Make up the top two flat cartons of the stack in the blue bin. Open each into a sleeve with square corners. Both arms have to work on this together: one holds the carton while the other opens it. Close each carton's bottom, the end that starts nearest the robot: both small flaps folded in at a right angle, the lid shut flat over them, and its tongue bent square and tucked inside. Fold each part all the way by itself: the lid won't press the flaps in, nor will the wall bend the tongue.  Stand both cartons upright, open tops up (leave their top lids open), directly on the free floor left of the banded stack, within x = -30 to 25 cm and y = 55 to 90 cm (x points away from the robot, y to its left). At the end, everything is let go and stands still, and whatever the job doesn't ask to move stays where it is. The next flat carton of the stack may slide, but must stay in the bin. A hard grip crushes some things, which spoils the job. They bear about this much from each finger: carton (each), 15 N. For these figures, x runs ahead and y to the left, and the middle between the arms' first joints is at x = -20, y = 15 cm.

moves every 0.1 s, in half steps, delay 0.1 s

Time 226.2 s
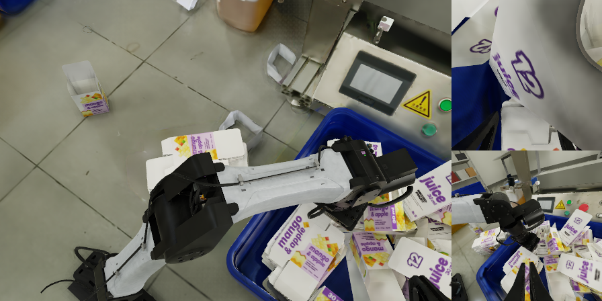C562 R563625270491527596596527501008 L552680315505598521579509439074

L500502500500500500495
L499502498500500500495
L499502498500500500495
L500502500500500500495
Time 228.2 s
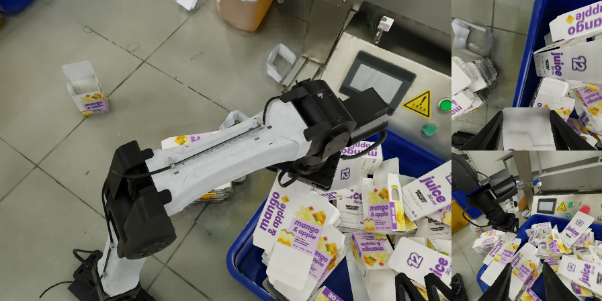C562 R561624271489525596597526504043 L532656323506598518594501465063

R393526552513474503500 L408466545498432460500
R391526559515476503500 L409474547498434460500
R390522565517478502500 L412472547500434459500
R397514567518482500500 L410470545501434460500
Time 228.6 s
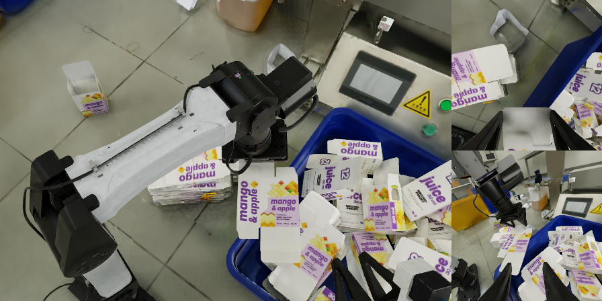C562 R540629278469520593593525526043 L514654331514597520599486500063

R407512569520486499500 L412468547501434460500
R414516571521488501500 L409470547501436460500
R422520572518490500500 L410474545499438462500
R426518571521492501500 L411474543501440463500
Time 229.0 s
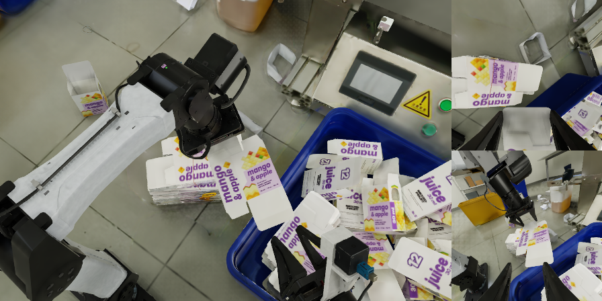C562 R521633288453515587587524543043 L496652339520595525589472535063

R440516568520496499500 L425474538502448467500
R447520565518498500500 L439476533501454470500
R466518559518504500500 L461478522502468475500
R475520554516506500500 L473480514503476479500
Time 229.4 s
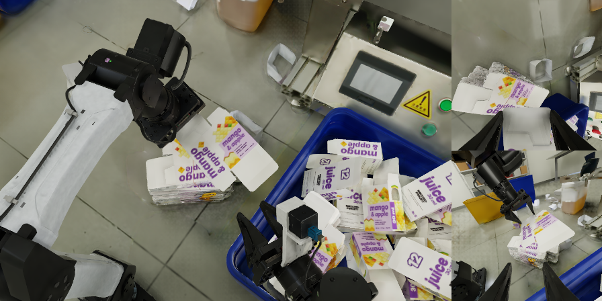C562 R509640300447513584584523549043 L481651346524593530571463560063

R485512541513506500500 L491480505506486485500
R489504530511504501500 L501480502507494489500
R493494516511504501500 L507480499506498492500
R495488509508502501500 L506482501508498494500
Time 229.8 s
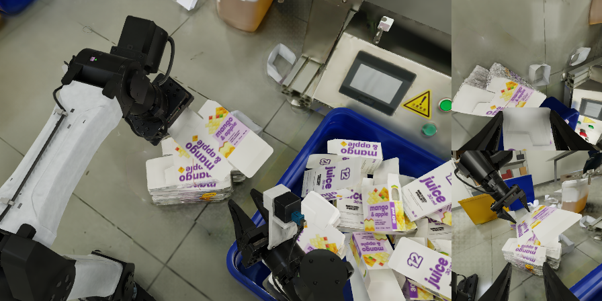C562 R507645306448511585585522549043 L479651347526592531564460566063

R495486504508502501500 L504482499508498494500
R496490501 L504482499508498494500
R496492501 L504484499506498495500
R496496501 L503490500
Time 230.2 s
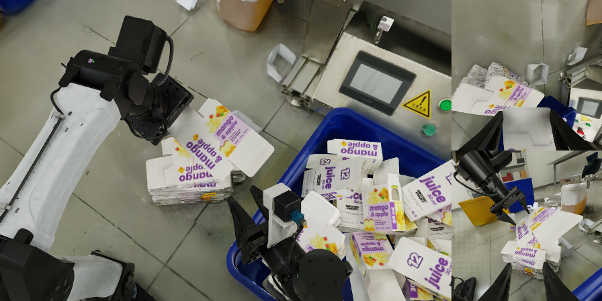C562 R507644307449509585585521549043 L479650347527591532563458565063

R496498501
hold
hold
R500504500
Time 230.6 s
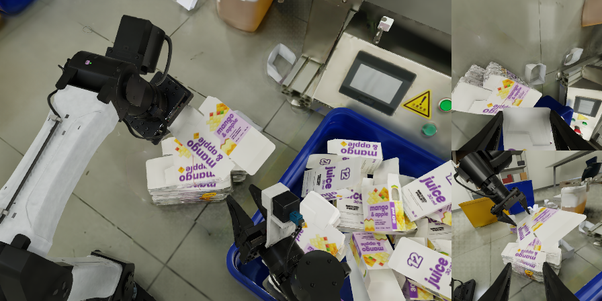C562 R506643307449507586585520549043 L479648347528590534562456565063

R500504500
R500504500
R499504498
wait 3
R497500500485502528500
R495498504471502555500
R492494506450504590500
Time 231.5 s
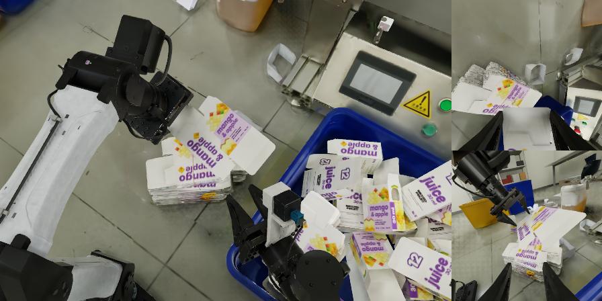C562 R506643307449507586584527548043 L479648347528590534562456565063

R492492509436506618500
R486488517438506613500
R483486527446506601500
R484484537465506568500
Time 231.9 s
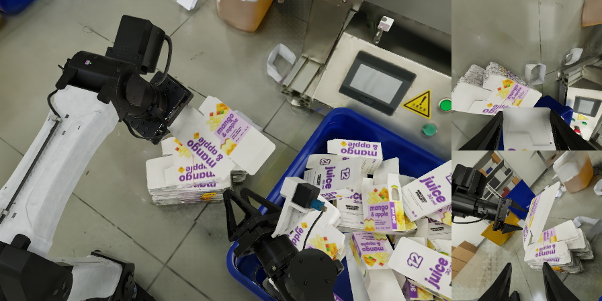C562 R504644308448506585559574530043 L479648347528590534562456565063

R483482540482504541500
R487482537494504521500
R490486535500504510500
R493488529504504505500
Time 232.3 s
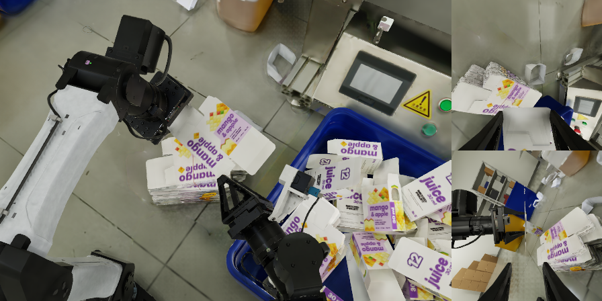C562 R501644314448507585542589518043 L479648347528590534562456565063

R495488525
R497486518
R500482513
R502482509
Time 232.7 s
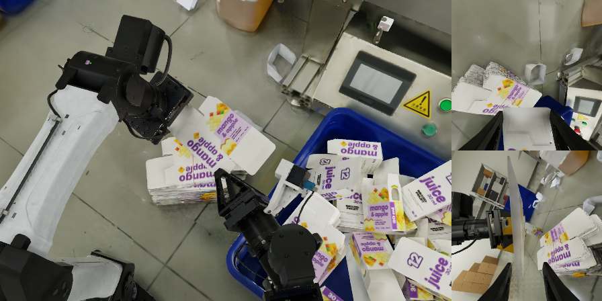C562 R500645316449507586541590517043 L479648347528590534562456565063

R501482507
R502484506
R502486506
R501488504
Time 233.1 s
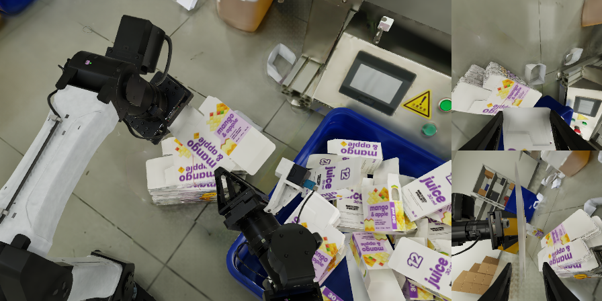C562 R500644317449505586541590518043 L479648347528590534562456565063

R501494504
hold
hold
hold
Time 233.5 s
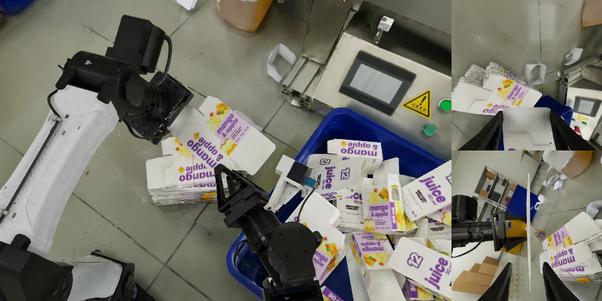C562 R500643318450504586540589520043 L479648347528590534562456565063

hold
hold
R503500500499498498463
R504500502499496498463
R503500503499496498480
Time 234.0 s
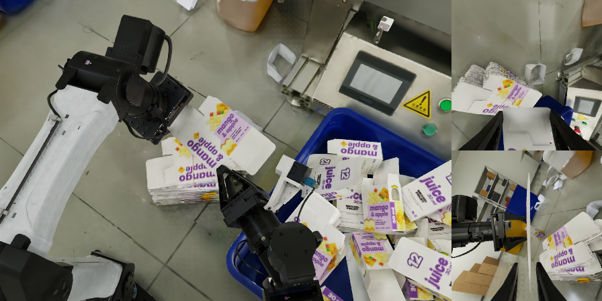C562 R500643318450504586540589520015 L479648347528590534562456565063

R500504500
R502508499 L500502500493504495500
R502508499 L500502500488508489500
R502508499501498494500 L502502499478516479500
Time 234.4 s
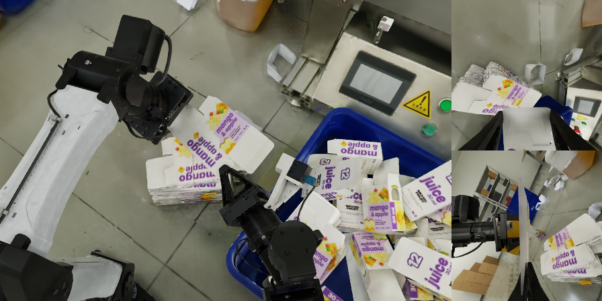C562 R499642318449503586541589521002 L479649347529590533561456566063

R502506499505498488500 L503496500474522472500
R500502500518496475500 L504490502473526468500
R497498497529494463500 L507488502475526466500
R495494494543490449500 L507488502481522471500
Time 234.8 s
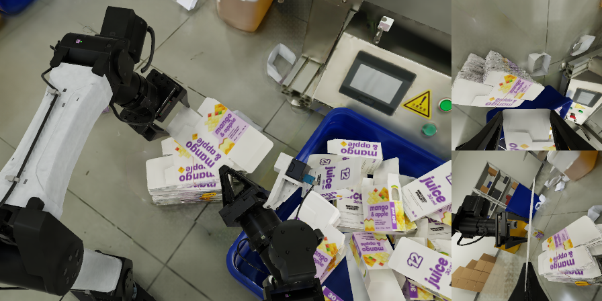C562 R499642318448503585546585525002 L479650347542589516561459568063

R492490491556488439500 L506488501487518477500
R490488488564486429500 L506486501494514484500
R487490485571486423500 L504486499500510490500
R488492482574484420500 L503488497501506494500
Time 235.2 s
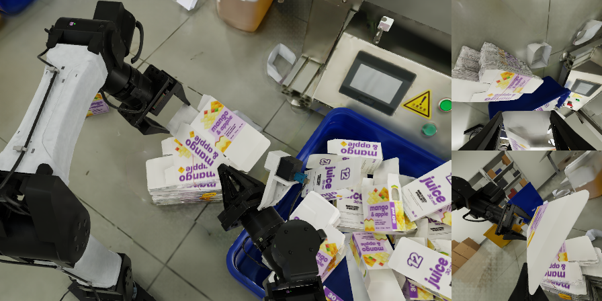C562 R498641318444498583565561546002 L479650348552585506561458567063

R486496480575484418500 L502490496499504496500
R488500479573486419500 L503490497499504496500
R488502479574486420500 L502490496499504496500
R489504483567488427500 L500492497
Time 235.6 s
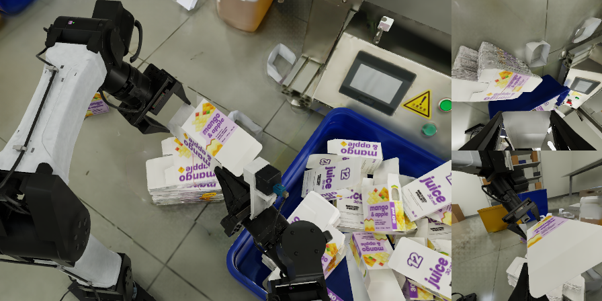C562 R497640316436494576575513565002 L479649348553585506562457566063

R490508485560488432500
R491506489549492444500
R494508492538494455500
R495508494526496468500
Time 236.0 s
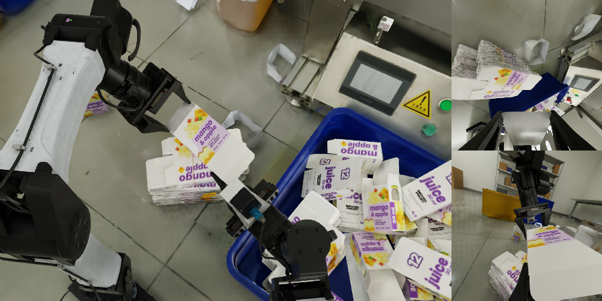C562 R495640314429493570569471566002 L479648348554584505562456565063

R497508497518496478500
R500508497510498487500
R502508499502498493500
R502506499
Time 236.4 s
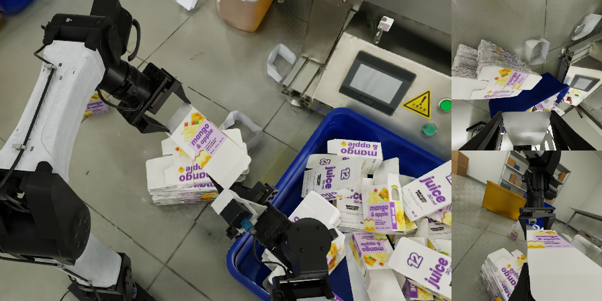C562 R495640314427494568563456564002 L479648347554584505562456565063

R501506502
R501506502
R501506502
R503506500
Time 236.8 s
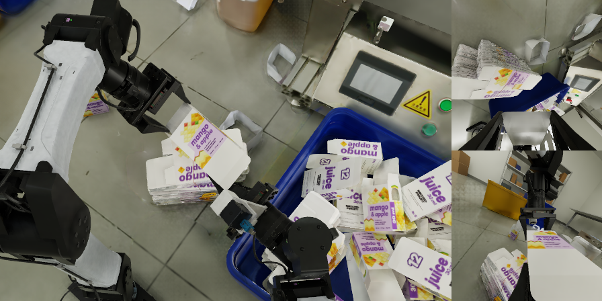C562 R494640314427494568563455564002 L479648347554584505562457565063

R503506500
R500506500
R500504500
hold
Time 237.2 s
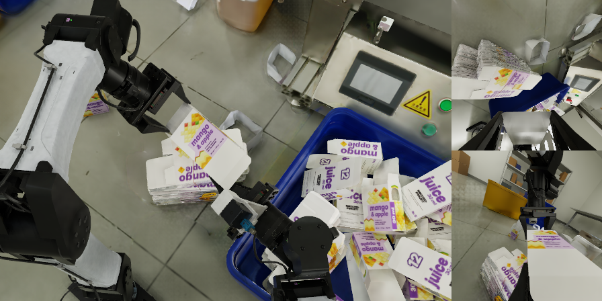C562 R495640314427495568563456564002 L479648347554584505562457565063

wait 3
R499502498500500500540
R500502497500500500540
R505500496501500502540
R511498494503500503540
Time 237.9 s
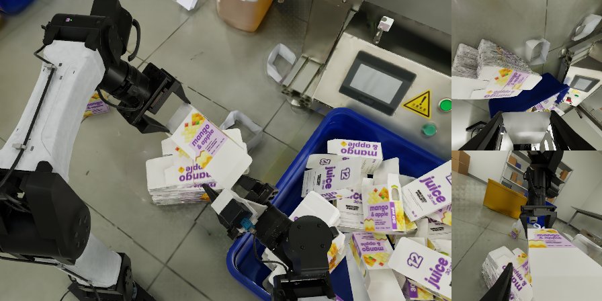C562 R495641314427496568563456565044 L479648347554584505562457566063

R524496488503498503533
R534496482502498506514
R539490481502496506500
R536482483504494507500
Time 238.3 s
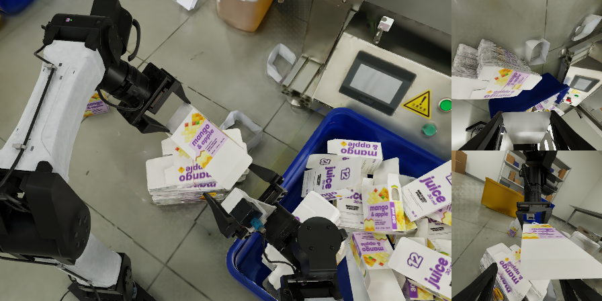C562 R499642314428496569564458564081 L479648348554584505562457566063

R527472496505492506500
R520468509507492505500
R500470518508494504500
R483478527505494503500
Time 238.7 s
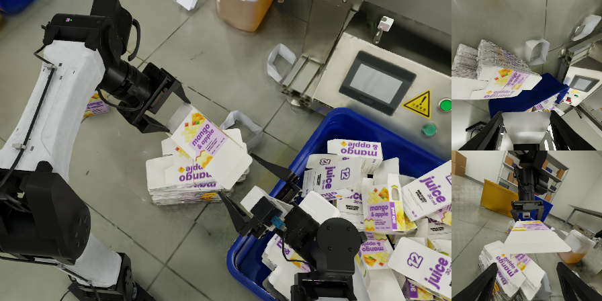C562 R505640315428494569565459564081 L479648348554584505562457566063

R477490522
R476494518
R479494509
R487496506
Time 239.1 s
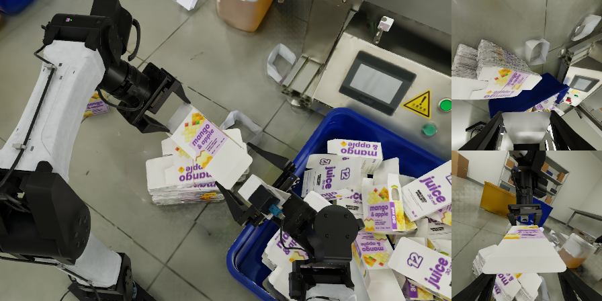C562 R503638318427493567564458565081 L479648348554584505562457566063

R494498505
R494498505
R494498505
R494498505
R495498504
R497496503
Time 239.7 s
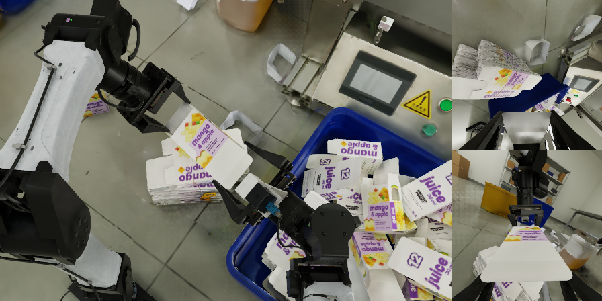C562 R502638319426493567563458565081 L479648348554584505562457566063

R500496500
R500494500
R499496498
R499496498
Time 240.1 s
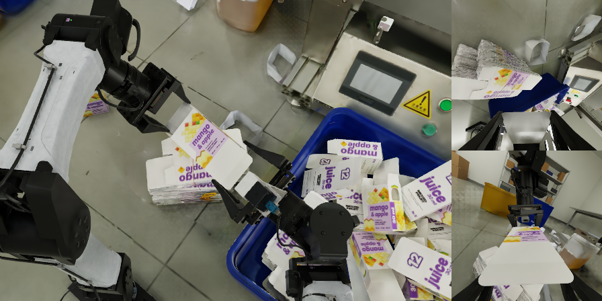C562 R502638319426493567564459565081 L479648348554584505562457566063

hold
hold
hold
hold
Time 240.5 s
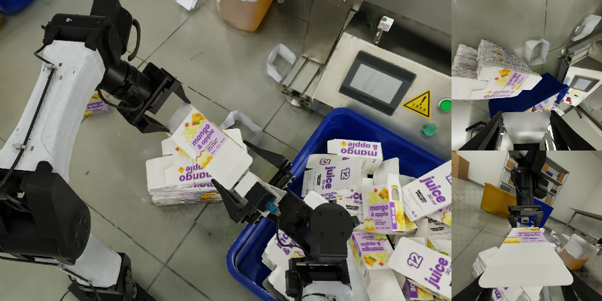C562 R502638319426492567564459565081 L479648348554584505562457566063

hold
R500500500502500499495
R500500500500498500495
R500500500502498499494
R498500501500498500494
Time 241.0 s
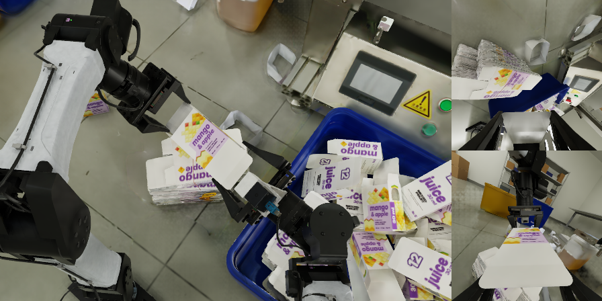C562 R502638319426492567564459565076 L479648348554584505562457566063

R498502501500498500494
R497502500500498500494
R497502500500498500494
R497500500500498500494
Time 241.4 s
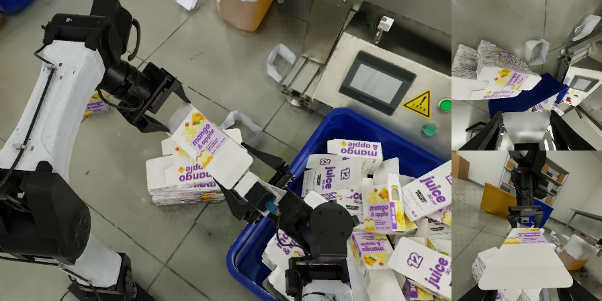C562 R502638319426492567564458565068 L479648348554584505562456566063

R498500501500498500494
R500500500500500500494
R500500500500500500494
R500500500500500500494
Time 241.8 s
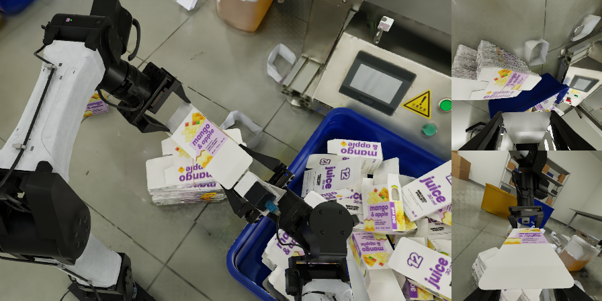C562 R502638319426492567563458565061 L479648348554584505562456565063

R500502500500500500494
R500500500500500500494
R498502501500500500494
R498502501500500500494
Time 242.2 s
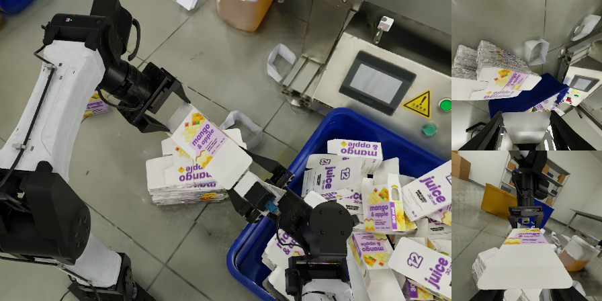C562 R501638319426492566563458565053 L479648348554584505562456565063

R498502501500500500494
R497502503500500500494
R495500504500500500494
R494500505500500500494
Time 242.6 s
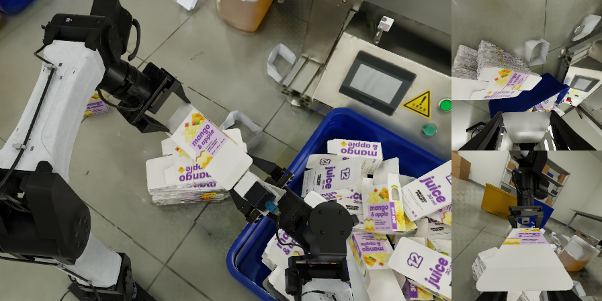C562 R501638319426492566563458565045 L479648348554584505562456565063

R494500505500500500494
R495502507499502498494
R497504505497502500494
R498504507497502500494
